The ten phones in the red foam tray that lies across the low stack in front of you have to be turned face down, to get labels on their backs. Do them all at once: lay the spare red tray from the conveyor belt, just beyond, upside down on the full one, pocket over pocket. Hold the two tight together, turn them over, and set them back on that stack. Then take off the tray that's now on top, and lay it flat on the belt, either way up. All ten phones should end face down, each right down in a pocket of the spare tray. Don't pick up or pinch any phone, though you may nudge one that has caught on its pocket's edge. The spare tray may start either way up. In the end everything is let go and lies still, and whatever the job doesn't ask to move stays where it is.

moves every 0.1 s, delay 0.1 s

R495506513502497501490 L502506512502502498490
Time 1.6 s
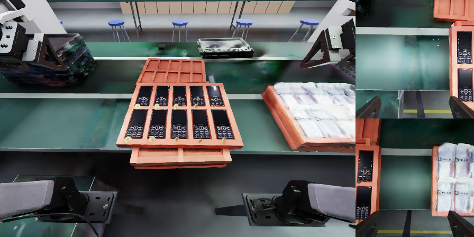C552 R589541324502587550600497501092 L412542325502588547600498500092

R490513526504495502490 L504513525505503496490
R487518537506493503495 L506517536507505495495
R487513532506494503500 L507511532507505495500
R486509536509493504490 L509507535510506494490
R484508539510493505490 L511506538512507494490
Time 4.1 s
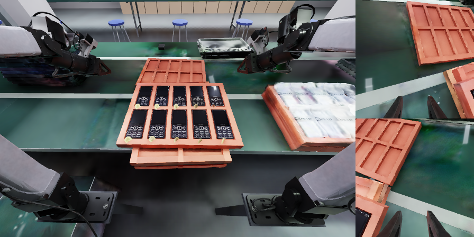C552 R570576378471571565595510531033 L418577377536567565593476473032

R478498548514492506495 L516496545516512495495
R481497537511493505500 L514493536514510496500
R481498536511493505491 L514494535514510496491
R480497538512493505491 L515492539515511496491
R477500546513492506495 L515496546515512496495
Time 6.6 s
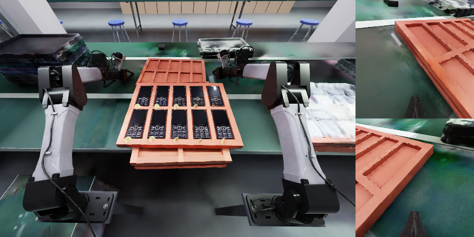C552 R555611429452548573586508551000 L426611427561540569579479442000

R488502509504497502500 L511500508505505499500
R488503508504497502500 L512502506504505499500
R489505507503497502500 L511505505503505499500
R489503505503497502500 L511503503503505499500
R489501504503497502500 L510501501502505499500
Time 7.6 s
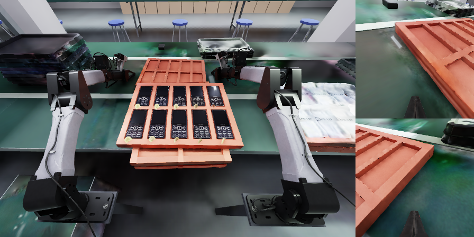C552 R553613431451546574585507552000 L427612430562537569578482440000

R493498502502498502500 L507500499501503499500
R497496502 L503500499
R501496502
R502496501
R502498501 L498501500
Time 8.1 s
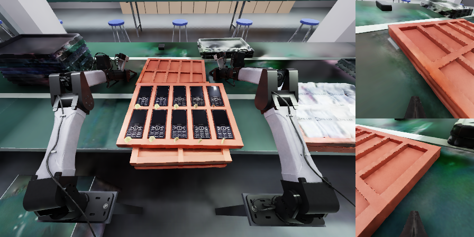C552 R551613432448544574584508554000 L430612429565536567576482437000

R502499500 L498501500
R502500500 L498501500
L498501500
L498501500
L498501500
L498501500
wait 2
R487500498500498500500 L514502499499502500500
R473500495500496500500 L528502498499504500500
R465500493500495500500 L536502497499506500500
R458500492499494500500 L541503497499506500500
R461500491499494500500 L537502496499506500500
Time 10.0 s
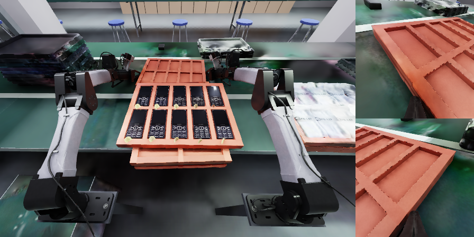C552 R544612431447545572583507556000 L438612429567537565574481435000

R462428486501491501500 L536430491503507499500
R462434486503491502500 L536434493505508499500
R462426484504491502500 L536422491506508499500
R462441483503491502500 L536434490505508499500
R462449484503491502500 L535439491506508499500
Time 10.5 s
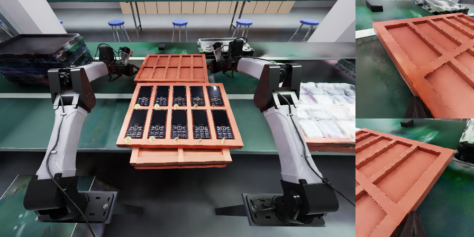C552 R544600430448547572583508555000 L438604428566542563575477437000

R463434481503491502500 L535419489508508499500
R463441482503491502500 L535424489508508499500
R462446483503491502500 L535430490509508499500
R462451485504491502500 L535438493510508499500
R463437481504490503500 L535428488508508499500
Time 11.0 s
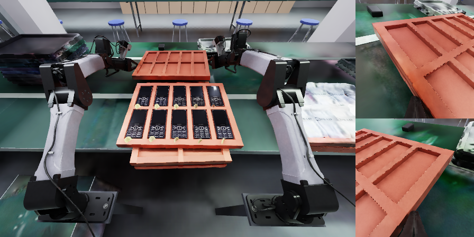C552 R544594429449547572583508555000 L438596427565541563575478437000

R463440481503490503500 L535435487507508498500
R463441482504490503500 L535437488507508498500
R462445483505490503500 L535438491509508499500
R465440470504489504500 L536432477508509498500
R465446470504489504500 L536437477508509498500
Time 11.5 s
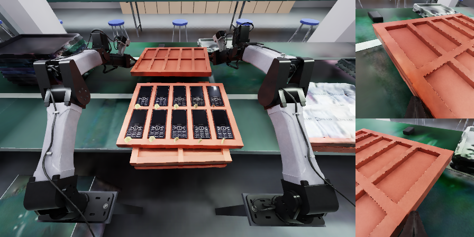C552 R544588428449548571583508555000 L438591426565542563575478437000

R465449473504489504500 L535438480508509498500
R467439469507488506500 L536426475511510497500
R467452472505487505500 L536438477510510497500
R469455461505486507500 L537442465509511496500
R469455470507486507500 L536443474512511496500
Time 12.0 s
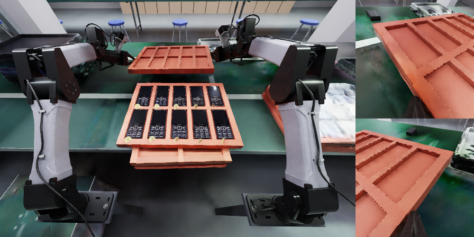C552 R544580421448549570583509555000 L439584418565544562575476438000

R471457460506485508500 L537445465511513496500
R473452460508484509500 L538442463513513495500
R472456464507485508500 L537445467512513495500
R474454462509485509500 L538443463514514494500
R476457457510484509500 L538444458515515494500
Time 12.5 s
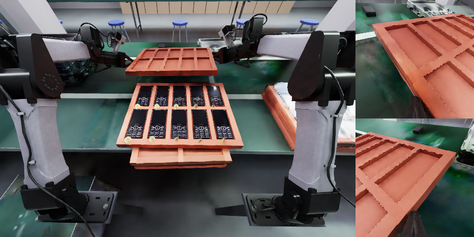C552 R545577412444547568581513558000 L440581409566544561574475438000

R475464461507485509500 L537450462513515494500
R475461462508485509500 L536448463513515494500
R476461459509484509500 L535449460514515494500
R478465447507483510500 L535454447512516493500
R478464446508483510500 L535454446513516493500
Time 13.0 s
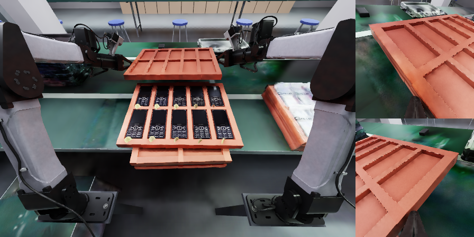C552 R547577399438545565577518561000 L442580395569543559572472436000

R479462446509483510500 L534452447514516493500
R479464446509483510500 L532454446514515493500
R479467446509483510500 L531456447513515493500
R479469445508483510500 L530458446513515493500
R480471444508483510500 L529460446513516493500
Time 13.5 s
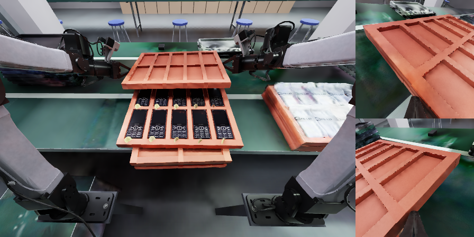C552 R550574383433539563573522565000 L445576377573539556568472432000

R480472445507483510500 L528463445512515493500
R481475443507483510500 L526465445512515493500
R481477442507483510500 L525468444511515493500
R481480442507483510500 L524470445511515493500
R481488444507484509500 L521479447511514493500
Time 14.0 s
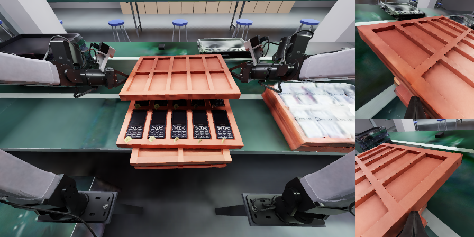C552 R553573368428533561569525568000 L448575360577535553563470429000

R481496446507485509500 L520488448511513493500
R481500449506485508500 L518493453510512494500
R481507456506487507500 L517500460510511495500
R481511461506488506500 L515504467511510495500
R481515464507488505500 L513508470511510495500
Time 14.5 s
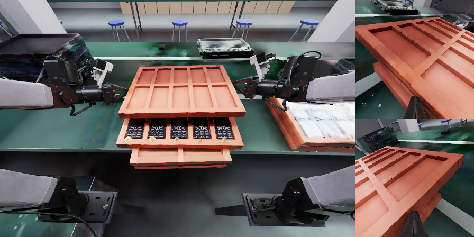C552 R554582355425530560567527569000 L449583345579533552561469427000

R481513470506488505500 L513506477511510496500
R482512476506489505500 L513504483511510496500
R483512481505489504500 L512507486509509496500
R484513481503489505500 L511512485505508496500
R490511484500491504500 L506511487501505497500
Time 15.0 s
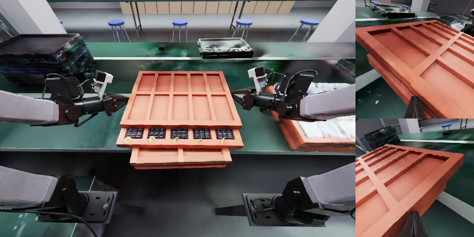C552 R554587351425525561566523572000 L449587343580527554559476423000

R495511486497494504500 L500510488498502498500
R503509489495497503500 L492508490495499498500
R509507492495500503500 L486506493495497498500
R512506494495501503500 L484503495496496498500
R512507496495502502500 L487502495497496498500
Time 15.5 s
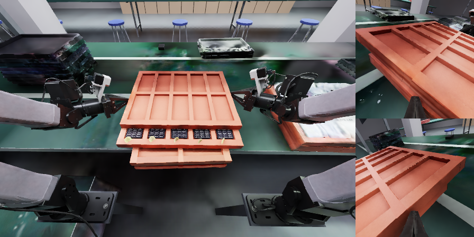C552 R555587351423521560564522574000 L447588342580525555559477423000

R507506492500497503500 L493501497502503497500
R503505489506492504500 L497500500507508495500
R501504490506492504500 L498499500508508496500
R500501488509491503500 L498490504513509497500
R499498487511490503500 L498481507518511498500
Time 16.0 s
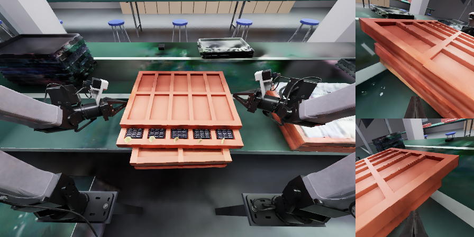C552 R558588350421516558561521577000 L444592342583522552556473422000

R500499487511490502500 L498482508518510498500
R501501487511490502500 L497483508518511498500
R500499486512489502500 L497482507519513498500
R500499487511489501500 L497483507517512499500
R500499489522491492500 L498484504529510507500
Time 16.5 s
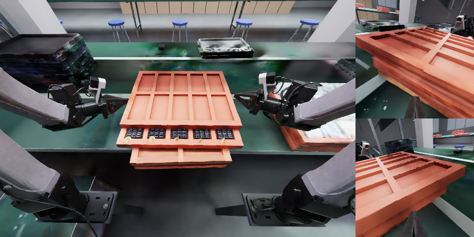C552 R559587348413505550550510586000 L443590346590510543544485411000

R499497492535494483500 L499486500541508515500
R500499495547496476500 L498489499552506522500
R501500496552497473500 L498492500558505525500
R501502496555497471500 L497492501560505526500
R501503497555498471500 L497492501561504526500
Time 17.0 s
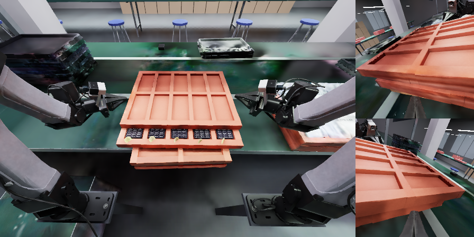C552 R558586347411503546540454579000 L444589345592508540533542415000

R501504497556498470500 L497493501562504527500
R501504497556498470500 L497493502562504527500
R501505497555498470500 L497494501562504527500
R501505497555498471500 L497494501561504527500
R501505497538499479500 L497494501545503519500
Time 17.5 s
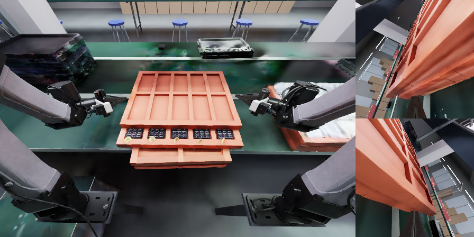C552 R558585346411502546515407533000 L443589345591508540509591460000

R501505497522499487500 L497495501528502512500
R501505497510500494500 L497495501515501506500
R501506497502500498500 L497495501508500503500
R501506497 L497495501504500502500
R501506497 L497495501
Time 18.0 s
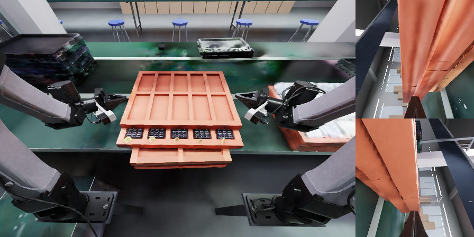C552 R558585346411502546500400505000 L443589345591508540496599489000

R501506497497500501500 L497496501
R501506497496500501500 L499496500
R500505498496500501500 L500496499
R500505498496500501500 L500496499
R499503498497500501500 L500496500
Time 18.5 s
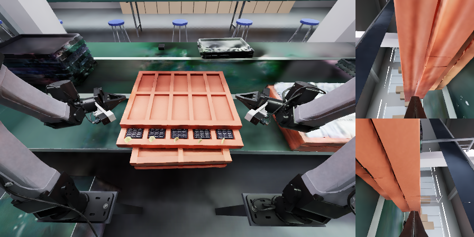C552 R558586346411502546500400505000 L443588346591508541495599491000

hold
hold
hold
hold
hold
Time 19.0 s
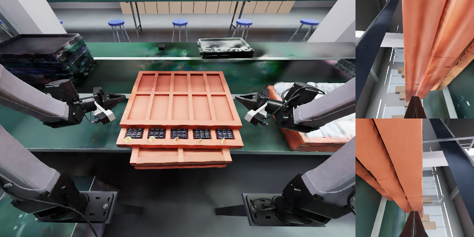C552 R558587346411503546500400507000 L443587346591508540495599490000

R490500502500495501500 L512500501500505499500
R480500505500490501500 L524501502500511498500
R475500505500488501500 L529502502499513498500
R473497506501488501500 L531506500498512499500
R477496503502491500500 L524508498497509499500
R480497503501492500500 L520510498496507499500
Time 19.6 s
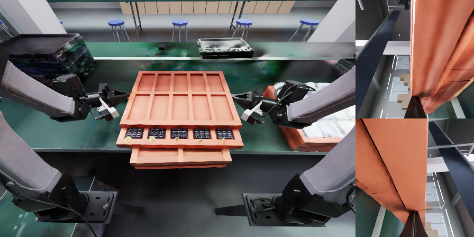C552 R553587347408502538501400508000 L448585348594507532494600495000

R479490501501492500500 L521504496496507499500
R478483500501492500500 L523499494496507499500
R478470498502492500500 L523484493495507499500
R478455497503492500500 L522470492496507499500
R478439502497491503500 L522455498489507497500
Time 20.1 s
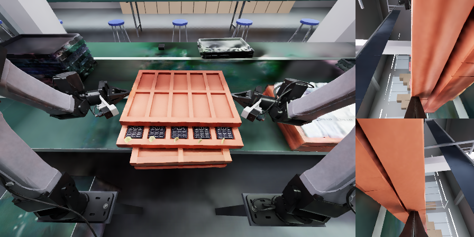C552 R553586348408503539501401512000 L448582349594507532495600493000

R478432507490490506500 L522450503481507495500
R478441509481490508500 L522460506472507492500
R478452507475491510500 L522472504467506491500
R478459504472491511500 L522481503463506490500
R478460502472491511500 L522480503463506490500
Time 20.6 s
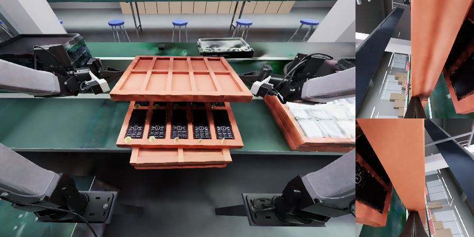C552 R553567355407503538510405531000 L448563355595507531501597474000

R477456503474491510500 L522476504465506490500
R477454503475491510500 L521476504466505490500
R477454501476491510500 L521477503466505491500
R477455500476492510500 L521478503466505491500
R477456499476492510500 L521479503466505491500
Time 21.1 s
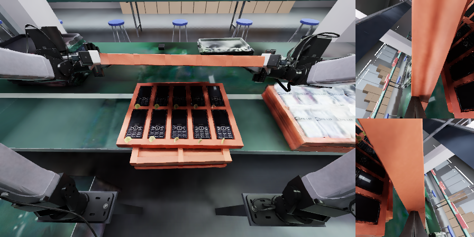C552 R553557361407503536521423561000 L449551360595507530512582443000

R477457499476492510500 L521483502465505491500
R477458499476492510500 L521485502465505491500
R478460499476492510500 L521487503465505490500
R478463498476492509500 L521491503465505490500
R477467497476492509500 L521494503465505490500
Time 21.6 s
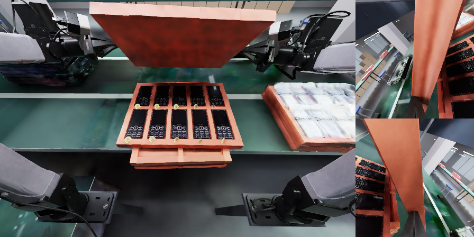C552 R553548364407503536529447580000 L449542362595506529520560422000

R477471496475492509500 L520496503465505491500
R477475496474492510500 L520498503465505491500
R477477496475492510500 L520502503465505491500
R478479496475492510500 L520505502465505490500
R478482495475492510500 L519507501465504490500
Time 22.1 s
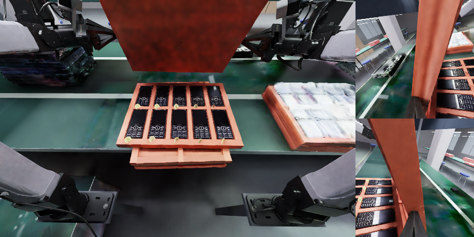C552 R553542366407504535534480592000 L449536364595506529526528408000

R478482494476493509500 L519507500466504491500
R478484492477493509500 L519508499468504491500
R479484491477493509500 L519508498468504491500
R479486489477493509500 L518510497468504491500
R479487488478493509500 L518511495469504491500
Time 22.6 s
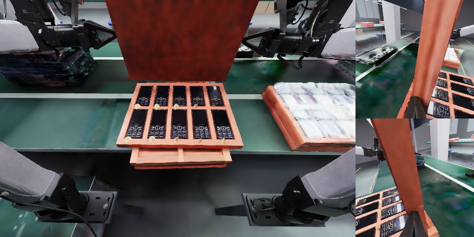C552 R553542366406504535535521591000 L449536364596505529529486405000

R479490486478493509500 L518515492469504491500
R479493483478493509500 L518518490469504491500
R479496480478494509500 L517519487470504491500
R480495478480494509500 L518516485472504492500
R480492476482494509500 L518514482474504492500
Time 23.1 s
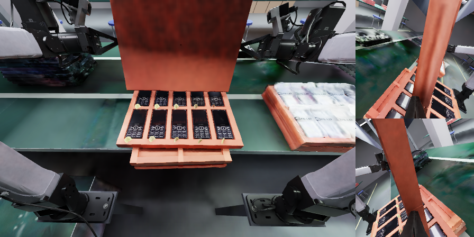C552 R553549364406506535531559575000 L448542363595506530528447420000

R480487476485494508500 L518512480476504492500
R480486475487494508500 L517515478476503492500
R480488474487494508500 L517517479477503492500
R481492473487494508500 L517519478477503492500
R481493473488494508500 L517520478477503492500
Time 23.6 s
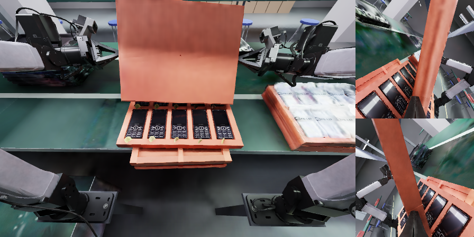C552 R553555359407506536525582551000 L448549358595506531524423441000

R481495472488494508500 L517521477477503492500
R481496472488494508500 L516521477477503492500
R482497472489494508500 L516523476478503492500
R482498472489494508500 L516524475478503492500
R482499472489494508500 L516526474478503491500
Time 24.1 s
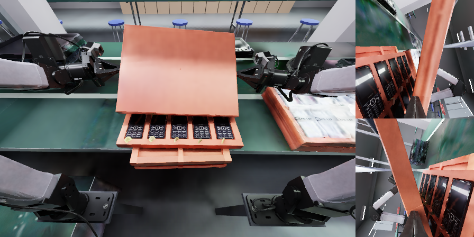C552 R553565352408507538515597519000 L447559351594506533516405472000

R482500472489494508500 L515526474478503491500
R483501471490494509500 L515526473479503491500
R483502471490494509500 L515525473480503492500
R484493478498493506500 L515516479487504494500
R484491482500492505500 L515514480489505494500
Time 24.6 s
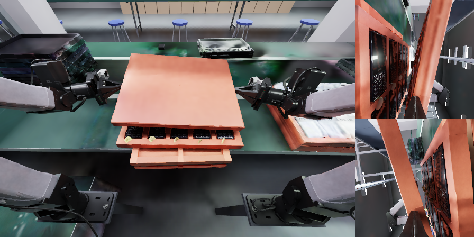C552 R552577342409507540500599484000 L447572343593506536503400507000

R484493483501492504500 L515513480490505495500
R484498480499492504500 L515518478488505495500
R484497482500492504500 L515516481490506495500
R486496484504492502500 L515513482495506497500
R487495485507492501500 L514512482498506498500
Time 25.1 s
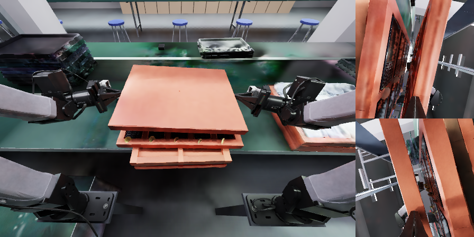C552 R552580339409506541495596474000 L447575340593505537498402519000

R487496485508492500500 L513514482499506498500
R487496485509492500500 L512513482500505498500
R488496486509492499500 L512512483501505499500
R489496486510493499500 L512513483501505499500
R489496487510493499500 L511512485501505499500
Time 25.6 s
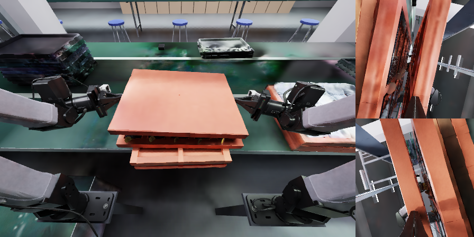C552 R552582337409506542493596473000 L447578337592505538497402521000

R489494488510493499500 L511510487501505499500
R489492491510492499500 L511508489501506499500
R489490493510492499500 L511507489501506500500
R489490493509492499500 L511508489500506500500
R489490493509492499500 L511508489500506499500
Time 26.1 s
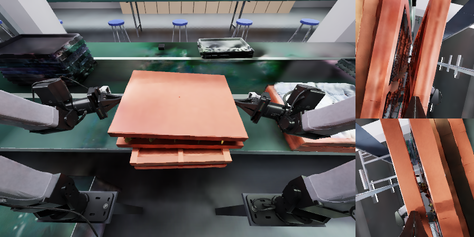C552 R552583335410506542494596473000 L447579336592505539497402520000

R489490493509492499500 L511507490500506499500
R489490493509492499500 L511507490500506499500
R489490493509492499500 L511505490500506499500
R489490493509492499500 L511504490500506499500
R489491493509492499500 L510503491500505499500
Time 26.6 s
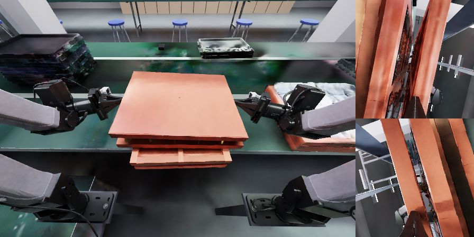C552 R552583335410506542494596474000 L447580336592505539497402520000

R489491493508492499500 L510502491500505499500
R489491493508492499500 L510503491500505499500
R489491493508492500500 L510503491500505499500
R489491493507492500500 L510503492499506499500
R489491493507492500500 L510503492499505499500
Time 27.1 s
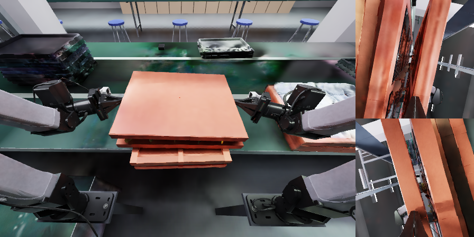C552 R552583335410505543494597475000 L447580335592504539497402519000

R489491492507492500500 L510503492499505499500
R489491492507492500500 L510503492499505499500
R489492492506492500500 L510503492499505499500
R489492492506492500500 L510503492499505499500
R489492492506492500500 L510503492499505499500
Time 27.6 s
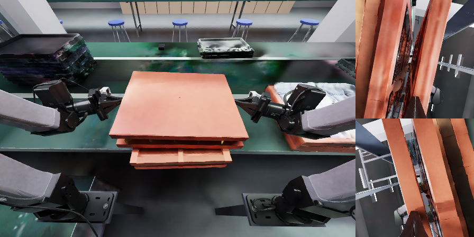C552 R552583335410505543494597476000 L447580335592504539497402519000

R489492492506492500500 L510503492499505499500
R489492492506492500500 L510503492499505499500
R490497490506493500500 L509509491499505499500
R491501487506494500500 L509515490499505499500
R492504486506494500500 L508519489499505499500
R492505486505494500500 L508518488500504500500
R492502488506494500500 L507513489502504500500
R492498490507494500500 L507507491503504500500
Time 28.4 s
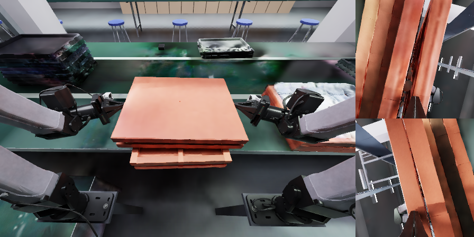C552 R553586334410505544494597476000 L447586334592505538496403523000

R492500489507494500500 L506508492504504500500
R492501490506493500500 L506507492503504500500
R492503489505493500500 L506509491503504500500
R491506488503494500500 L506509491502504500500
R491506488502494500500 L506508491503504500500
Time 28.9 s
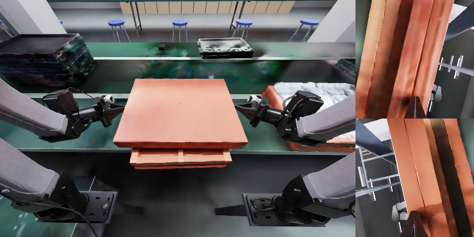C552 R553587333410504544495598480000 L447588334592505538496402522000

R492506489501494500500 L506507491501504500500
R492506489500494501500 L506507491500504500500
R491506489499494501500 L506507491499504499500
R491506489499494501500 L506507491499503499500
R491506489498495501500 L506507491498503499500
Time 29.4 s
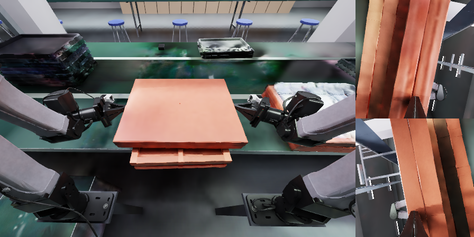C552 R553587333410504543496598483000 L447588334592504538497402518000

R492506489498495501500 L506506491497503499500
R492506489498495502500 L506507491496503499500
R492506489498495502500 L506507491496503499500
R492506489498495502500 L506506491496503499500
R491506489497495502500 L506506491496503499500
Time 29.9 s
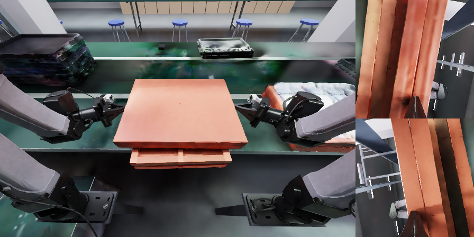C552 R553587333410503544496599484000 L447588334592504538498401516000

R491506489497495502500 L506506491496503499500
R492505490497495501500 L506506491496503499500
R492505490497495501500 L506506491496503499500
R492505490496495501500 L506506491496503499500
R492505490496495502500 L506506491496503499500
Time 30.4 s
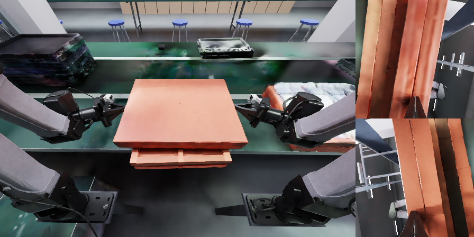C552 R553587333410503544496599485000 L447588334592504538498401516000

R492505490495495502500 L506506491496503499500
R496510493496497501500 L503511493496502499500
R500515497496500501500 L500516495496500499500
R502515497495501501500 L498516496496499499500
R504514498495502501500 L496515497495498499500
